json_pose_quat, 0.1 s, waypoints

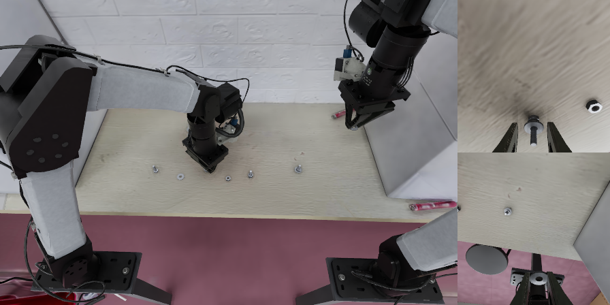R 263 -249 193, -1 -1 -100, 23 -97 1, 19. L 259 72 22, -1 1 -100, -68 -73 0, 32. Camera -83 -5 556, 59 3 -81, 3 -100 -2
{"right": {"position": [0.263, -0.249, 0.193], "rotation": [0.003, 0.993, 0.117, -0.007], "gripper": 0.019}, "left": {"position": [0.259, 0.072, 0.022], "rotation": [0.004, -0.930, 0.368, 0.009], "gripper": 0.032}}

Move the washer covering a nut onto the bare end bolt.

{"right": {"position": [0.263, -0.249, 0.192], "rotation": [0.002, 0.993, 0.116, -0.008], "gripper": 0.014}, "left": {"position": [0.259, 0.072, 0.023], "rotation": [0.003, -0.932, 0.363, 0.006], "gripper": 0.014}}
